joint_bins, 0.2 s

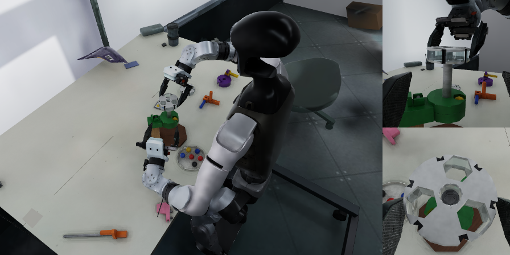R joints -68 -48 45 -3 41 43 52, 297 3 200, 5 77 -64, 100 -5 1, 71. L joints -14 51 -42 17 -73 -48 -64, 246 107 190, 38 -88 29, -92 -40 -1, 79. Camera -109 506 825, 34 -54 -77, -84 -53 0

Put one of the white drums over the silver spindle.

130 130 130 131 126 124 127 174 128 128 128 128 128 128 128 242
